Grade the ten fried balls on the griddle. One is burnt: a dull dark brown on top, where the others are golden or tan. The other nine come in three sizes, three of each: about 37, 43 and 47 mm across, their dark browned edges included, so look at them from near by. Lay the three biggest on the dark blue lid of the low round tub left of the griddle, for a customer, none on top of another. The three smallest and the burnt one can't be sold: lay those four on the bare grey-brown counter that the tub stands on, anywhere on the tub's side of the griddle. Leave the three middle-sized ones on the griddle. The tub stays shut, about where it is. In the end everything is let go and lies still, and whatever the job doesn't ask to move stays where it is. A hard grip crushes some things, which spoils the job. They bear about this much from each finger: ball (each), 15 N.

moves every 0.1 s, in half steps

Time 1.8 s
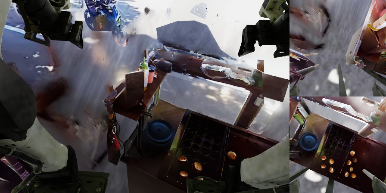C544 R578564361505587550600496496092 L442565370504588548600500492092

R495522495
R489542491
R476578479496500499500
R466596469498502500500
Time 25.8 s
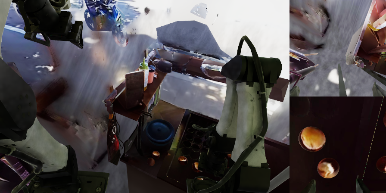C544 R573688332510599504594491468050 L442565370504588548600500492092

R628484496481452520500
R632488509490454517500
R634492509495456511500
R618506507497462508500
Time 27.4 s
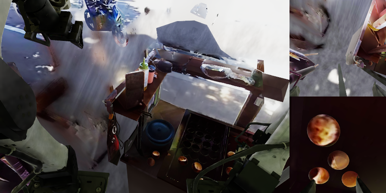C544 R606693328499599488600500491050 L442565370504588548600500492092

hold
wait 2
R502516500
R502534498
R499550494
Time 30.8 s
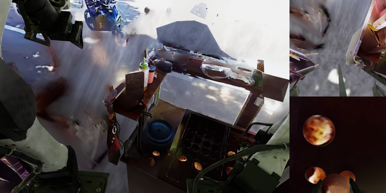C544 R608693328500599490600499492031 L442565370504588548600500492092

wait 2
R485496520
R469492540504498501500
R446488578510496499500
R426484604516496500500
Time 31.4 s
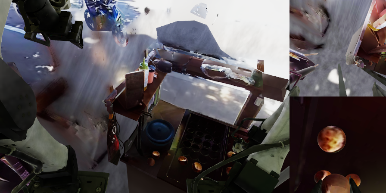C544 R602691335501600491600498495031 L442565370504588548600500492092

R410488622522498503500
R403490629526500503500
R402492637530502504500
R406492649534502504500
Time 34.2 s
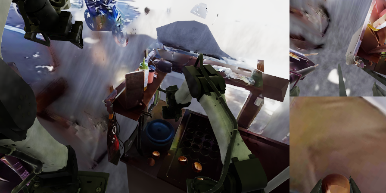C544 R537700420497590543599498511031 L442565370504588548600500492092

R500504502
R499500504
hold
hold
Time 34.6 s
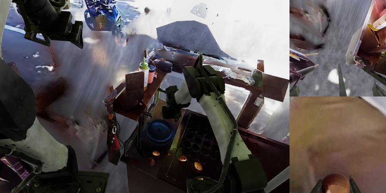C544 R537700420497590544599498511031 L442565370504588548600500492092

hold
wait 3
R500500500500500500517
R500500500502500500517
R500500500500500500509
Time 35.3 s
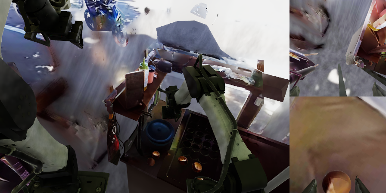C544 R537700421497589545599498511047 L442565370504588548600500492092

R501502496
R501502494
R501502494
R500490498
R499476504
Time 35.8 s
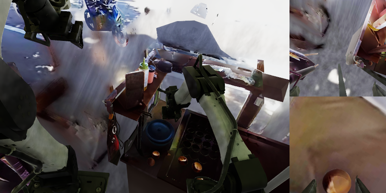C544 R537701420497590544599498511048 L442565370504588548600500492092

R499444506
R501414506
R516390486506496503500
R532378472510496503500
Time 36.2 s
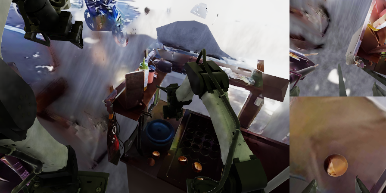C544 R538694415498592540599498511048 L442565370504588548600500492092

R556394443512492503500
R577418419512490503500
R592448393506488503500
R590464380504486502500
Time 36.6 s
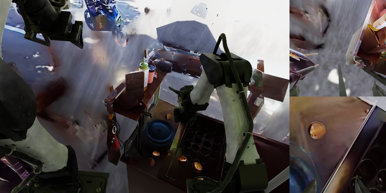C544 R552685399498590543599497512048 L442565370504588548600500492092

R584468382505482505500
R581466385507480505500
R579468387507478505500
R577468387507476505500
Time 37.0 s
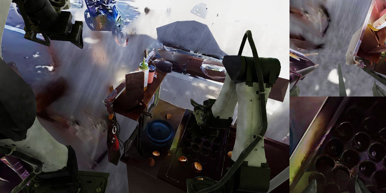C544 R566684380496590543599498514048 L442565370504588548600500492092

R575470387509474505500
R575470387512472503500
R573470388514470504500
R570470392516468502500
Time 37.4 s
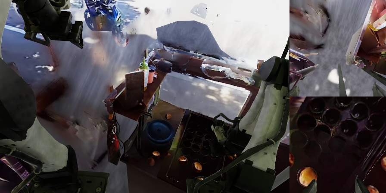C544 R584683355492591540599501516048 L442565370504588548600500492092

R572468396518466500500
R570470394520464499500
R573470398523462497500
R581472403525462491500
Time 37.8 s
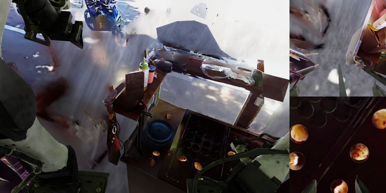C544 R595682331482591538597511520048 L442565370504588548600500492092

R593490419530462484500
R596508426529464477500
R568538444523468481500
R549554462518472482500
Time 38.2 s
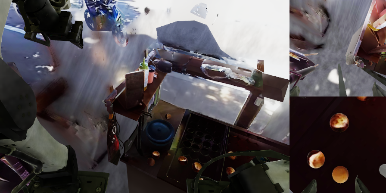C544 R610687318483589543596504529048 L442565370504588548600500492092

R514550484515478492500
R501540494513484496500
R500518502511492495500
R501504504509496495500
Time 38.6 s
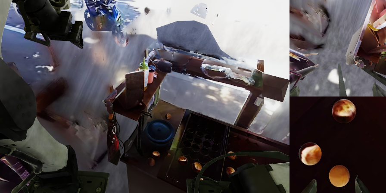C544 R610694316480588543593503537048 L442565370504588548600500492092

R503494506509498495500
R501494506508500497500
R499492506508500499500
R499492506508500499500
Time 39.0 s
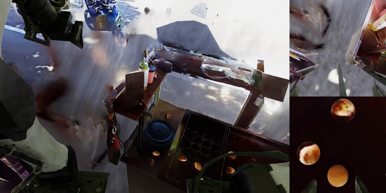C544 R611694316481588543593502538048 L442565370504588548600500492092

R499494506508500499500
R499494504506502499500
R498496504
R496496501
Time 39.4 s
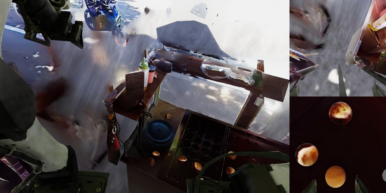C544 R611694316482587546593499537048 L442565370504588548600500492092

hold
hold
hold
hold
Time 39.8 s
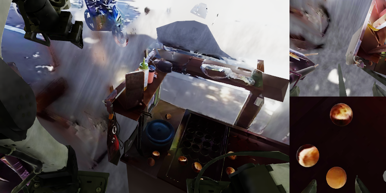C544 R611693316482586547593500537048 L442565370504588548600500492092

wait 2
R500516498
R501534496
R492550497
R488560497
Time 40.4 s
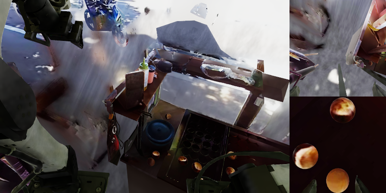C544 R610698316482587547593500536048 L442565370504588548600500492092

R496550498
R500542498
R500528500
R502520500
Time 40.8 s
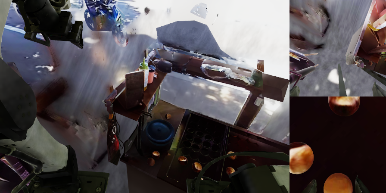C544 R610703316482586547593500536048 L442565370504588548600500492092

R498514500500498500482
R500512500500498500482
R498510500500498500491
R500510500
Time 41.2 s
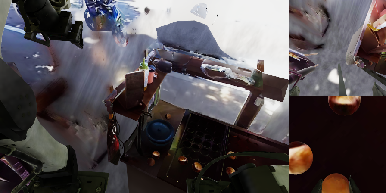C544 R610704316482586547593499537031 L442565370504588548600500492092

R498510500
R498508500
R500494500
R504484501
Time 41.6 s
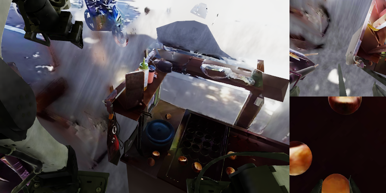C544 R610705316482586547593499537031 L442565370504588548600500492092

R508462503
R512440503
R514428502
R514428502
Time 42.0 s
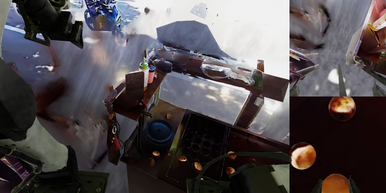C544 R611698316482586547593499537031 L442565370504588548600500492092

R506452501
R504470501
R502484502
R502484500
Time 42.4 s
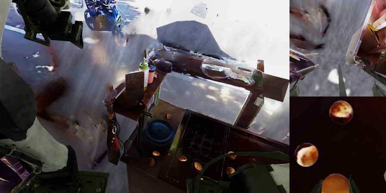C544 R611695316482586547593499537031 L442565370504588548600500492092

R504484501
R504486501
R506488501
R504494501
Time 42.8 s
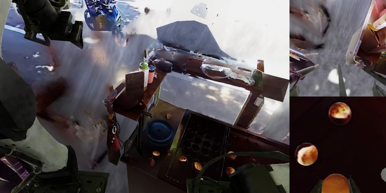C544 R612693316483587547593498537031 L442565370504588548600500492092

hold
hold
hold
R490478517498498502500
R480456532
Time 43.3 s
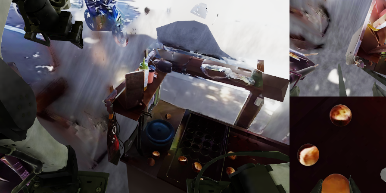C544 R611691317482587547593498538031 L442565370504588548600500492092

R460432561498494500500
R443422583498492500500
R426436609498492502500
R420452623500496502500
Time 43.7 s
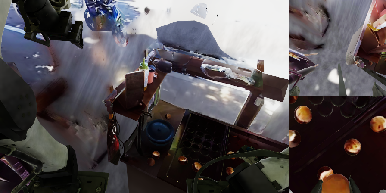C544 R599679331479588543588497548031 L442565370504588548600500492092

R422478641500492502500
R411496630495500507500
R500500500500500500500
R500500500500500500500
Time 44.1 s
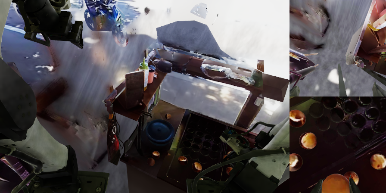C544 R590677344474587542581496559031 L442565370504588548600500492092

R545504461501512492500
R514502514505490489500
R505502507503494494500
R507502505501496494500
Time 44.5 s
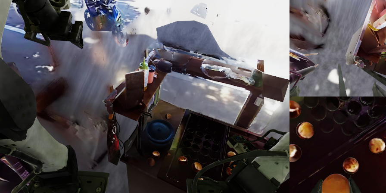C544 R595677338478588543585496552031 L442565370504588548600500492092

R507502505501496494500
R493498527501496494500
R476496545501496496500
R446498574498496500500
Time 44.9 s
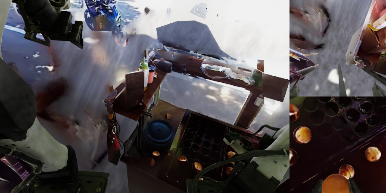C544 R592676344479587544581491557031 L442565370504588548600500492092

R428502592494498503500
R416512606491500505500
R421520615489502505500
R424530619490504503500
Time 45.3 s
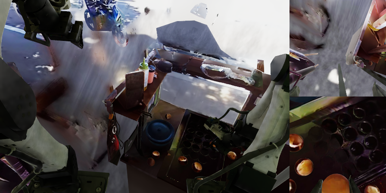C544 R577676363474587541574490566031 L442565370504588548600500492092

R421540613487504504500
R419546611486504502500
R421546611486502502500
R421546613488500500500
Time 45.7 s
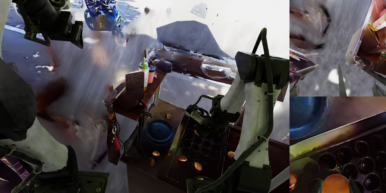C544 R562681384470588536569494572031 L442565370504588548600500492092

R423546615490498499500
R425550611490498499500
R428554606492500499500
R443566587494502497500
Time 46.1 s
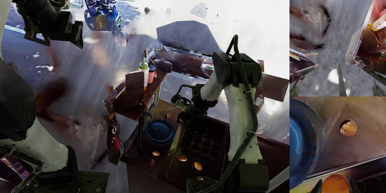C544 R548686404468589533565495576031 L442565370504588548600500492092

R453576569494504497500
R475586535492506497500
R492590513492508497500
R502578498492506497500
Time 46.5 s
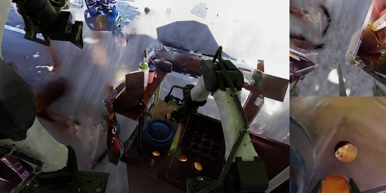C544 R542694412468589532565496576031 L442565370504588548600500492092

R504564497494506497500
R504542501496504498500
R504528502
R504524502
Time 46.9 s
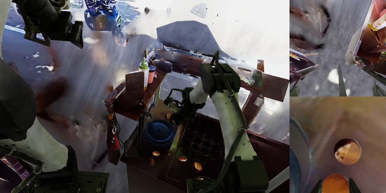C544 R542699412468590531565497576031 L442565370504588548600500492092

R504526499
R504526497
R505528493496504498500
R503524490
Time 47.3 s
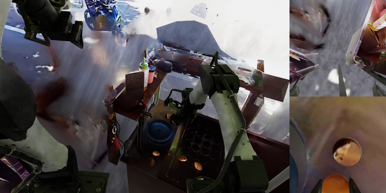C544 R543701411469590531566497575031 L442565370504588548600500492092

R503514494
R502504502
hold
hold
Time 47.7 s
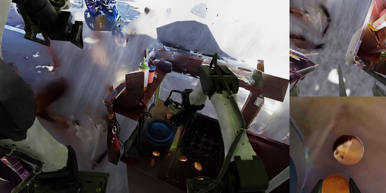C544 R543702411470590530567497575031 L442565370504588548600500492092

hold
hold
R500502500500500500517
R500502500500500500518
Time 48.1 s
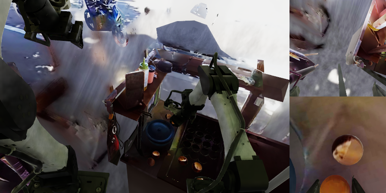C544 R543702411470590531567497574043 L442565370504588548600500492092

R498500500500500500509
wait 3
R498486502
R497474506
R498446504
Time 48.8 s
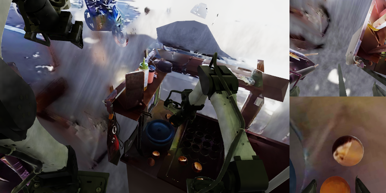C544 R543702411470591530567497575048 L442565370504588548600500492092

R498416502
R500392482506500503500
R500378468509502505500
R505394428511504507516
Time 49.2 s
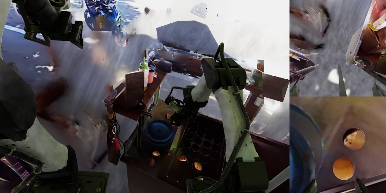C544 R543693406471591529567498574048 L442565370504588548600500492092

R509416396511504509516
R513442367509504511508
R512456356508504515500
R514464355508506515500
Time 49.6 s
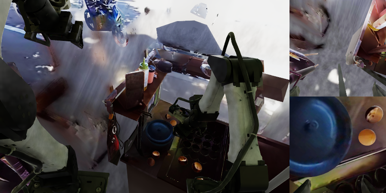C544 R545685383468587537568494573063 L442565370504588548600500492092

R516470355506508517500
R513490369506506515500
R511510378504504515500
R506540404498502514500
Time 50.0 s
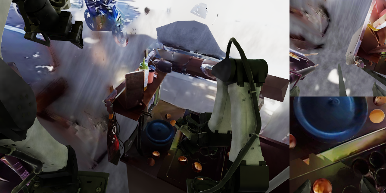C544 R548684364466582546572491569063 L442565370504588548600500492092

R503564412491500511500
R499554445493498509500
R498538469497498508500
R497516492501498506500
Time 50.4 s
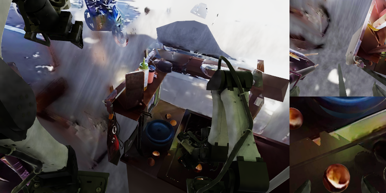C544 R549694355465583543573496568063 L442565370504588548600500492092

R498502498503498506500
R498492500501498504500
R496492498
R496492498
R498492498
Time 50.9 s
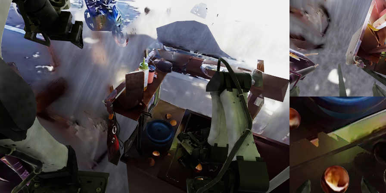C544 R549695356464583544573496568063 L442565370504588548600500492092

R496492498
R498492498
R498494498
R500494498
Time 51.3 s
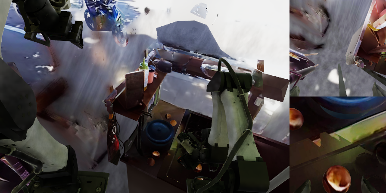C544 R548695355463582543572497569063 L442565370504588548600500492092

R500494502
R501494504
R501496504
hold
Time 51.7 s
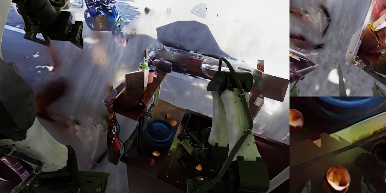C544 R548694355462582543572497569063 L442565370504588548600500492092

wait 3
R502516500
R504534499502500502500
R504552499
R501566490
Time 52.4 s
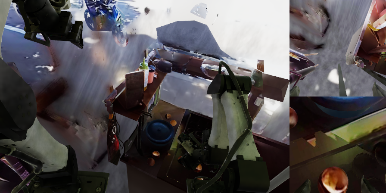C544 R549698356462581545573496569063 L442565370504588548600500492092

R497556492
R499546492
R499534494
R499528492
